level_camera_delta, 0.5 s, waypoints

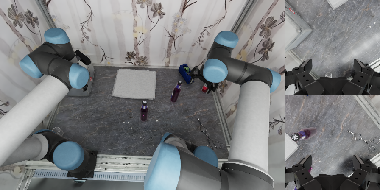R 308 626 470, -1 100 0, 71 1 -71, 85. L -314 636 479, -3 100 -2, 75 1 -66, 85. Camera 935, 2 83 55, 100 -2 0

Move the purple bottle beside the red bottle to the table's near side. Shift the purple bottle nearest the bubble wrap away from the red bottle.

R465529558500500499476 L578510489498500501500
